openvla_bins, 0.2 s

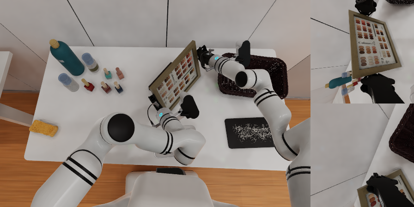R 187 -225 824, -30 -47 83, 30 78 55, 0. L -15 -23 767, -31 -44 84, 44 72 54, 0. Camera 850, -3 -31 -95

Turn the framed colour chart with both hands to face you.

127 130 127 128 128 128 0 130 126 129 128 127 128 0
